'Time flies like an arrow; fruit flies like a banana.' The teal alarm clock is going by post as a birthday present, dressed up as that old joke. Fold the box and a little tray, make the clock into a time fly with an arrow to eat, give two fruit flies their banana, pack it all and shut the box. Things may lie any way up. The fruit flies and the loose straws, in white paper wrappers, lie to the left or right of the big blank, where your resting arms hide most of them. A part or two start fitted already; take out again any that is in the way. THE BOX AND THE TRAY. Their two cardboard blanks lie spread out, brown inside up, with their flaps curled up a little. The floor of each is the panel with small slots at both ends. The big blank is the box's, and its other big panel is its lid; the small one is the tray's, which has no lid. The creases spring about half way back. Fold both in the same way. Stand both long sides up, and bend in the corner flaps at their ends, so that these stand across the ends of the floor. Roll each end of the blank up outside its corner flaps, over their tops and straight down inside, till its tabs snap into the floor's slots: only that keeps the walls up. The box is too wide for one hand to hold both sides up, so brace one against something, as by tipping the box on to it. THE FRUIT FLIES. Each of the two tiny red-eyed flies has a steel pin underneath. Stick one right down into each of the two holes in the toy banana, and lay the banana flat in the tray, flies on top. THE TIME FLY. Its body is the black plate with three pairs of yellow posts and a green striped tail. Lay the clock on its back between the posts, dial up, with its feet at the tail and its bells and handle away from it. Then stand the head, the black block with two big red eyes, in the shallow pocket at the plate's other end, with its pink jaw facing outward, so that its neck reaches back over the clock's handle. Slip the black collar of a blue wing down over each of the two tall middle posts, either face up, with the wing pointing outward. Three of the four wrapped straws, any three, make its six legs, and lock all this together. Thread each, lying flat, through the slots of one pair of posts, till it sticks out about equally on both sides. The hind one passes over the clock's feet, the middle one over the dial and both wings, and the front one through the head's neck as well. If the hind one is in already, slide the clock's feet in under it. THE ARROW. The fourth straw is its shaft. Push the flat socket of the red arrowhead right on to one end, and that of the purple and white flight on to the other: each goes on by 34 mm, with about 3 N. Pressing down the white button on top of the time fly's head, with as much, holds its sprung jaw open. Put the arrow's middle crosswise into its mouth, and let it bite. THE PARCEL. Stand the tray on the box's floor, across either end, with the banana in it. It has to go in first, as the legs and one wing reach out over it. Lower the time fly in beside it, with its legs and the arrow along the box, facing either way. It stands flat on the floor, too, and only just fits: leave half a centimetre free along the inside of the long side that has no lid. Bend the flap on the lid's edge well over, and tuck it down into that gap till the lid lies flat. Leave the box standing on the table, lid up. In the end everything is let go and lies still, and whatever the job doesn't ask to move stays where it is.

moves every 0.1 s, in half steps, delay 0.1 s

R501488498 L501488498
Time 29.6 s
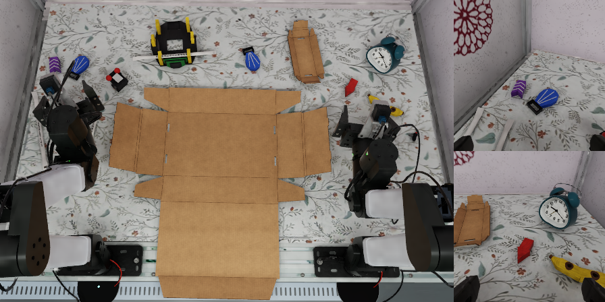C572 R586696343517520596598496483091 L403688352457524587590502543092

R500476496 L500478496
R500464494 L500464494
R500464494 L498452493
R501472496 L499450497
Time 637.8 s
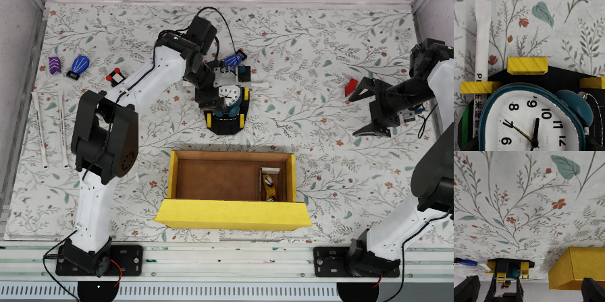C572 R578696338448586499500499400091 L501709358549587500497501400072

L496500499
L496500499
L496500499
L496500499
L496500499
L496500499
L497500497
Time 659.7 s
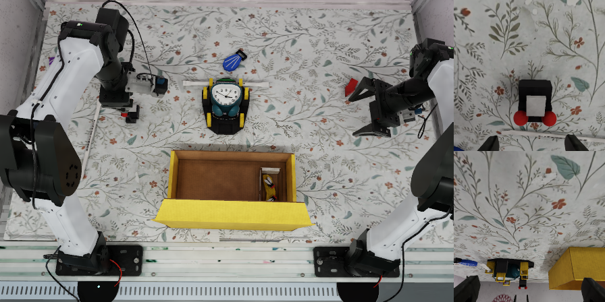C572 R578696338448586499500499400091 L439696348499600501500501400051

L507506498
L507506498
L507506498
L507506498
L507506498
L507504498
L507504498
L507504498
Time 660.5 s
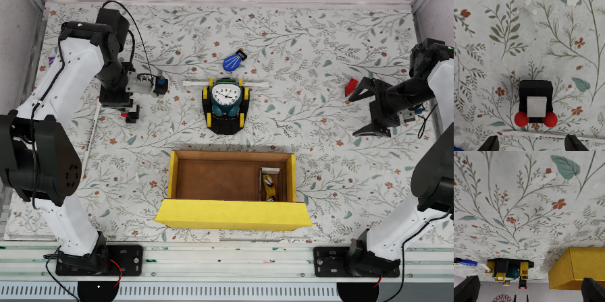C572 R578696338448586499500499400091 L439697349499600501499501400051

L505504498
L504504500
L504504500
L504502500
L504502500
L504502500
L504502500
L504502500
L504502500
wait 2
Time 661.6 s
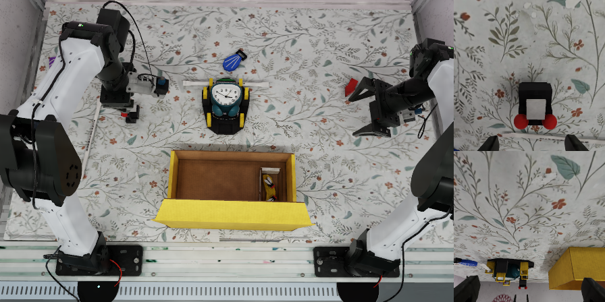C572 R578696338448586499500499400091 L439697348499600501498501400051

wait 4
L501516496498500499500
L503532493496500499500
L503548493
L504552495496498499500
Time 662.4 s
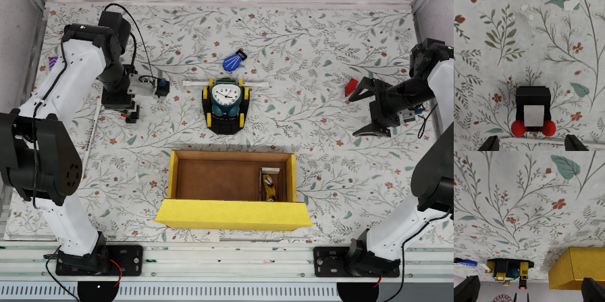C572 R578696338448586499500499400091 L440700348500600499498499400051

L504538501
L502528505
L502524505
L501524503
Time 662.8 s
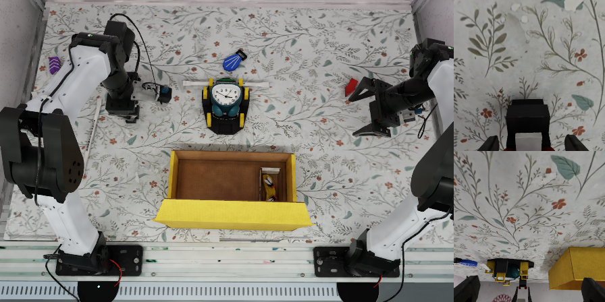C572 R578696338448586499500499400091 L440706347500600497498497400051

L499524502
L499520502
L499520502
L500520500
